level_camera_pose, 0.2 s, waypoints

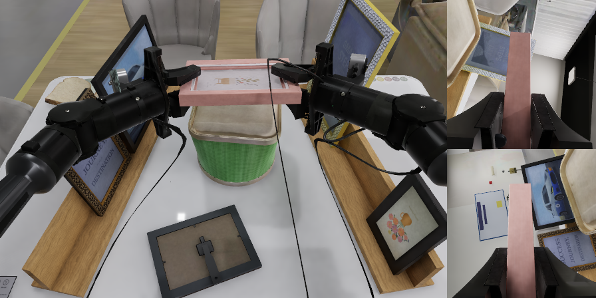R 94 354 475, -73 15 66, 2 98 -21, 19. L -57 356 473, 70 15 70, 0 -98 20, 20. Camera 706, -1 75 67, 100 1 0
R524589369427515566502598479019 L486589368570515570500402520020

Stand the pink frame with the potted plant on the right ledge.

R524588369428515567502598481000 L486589368570514570500402520056
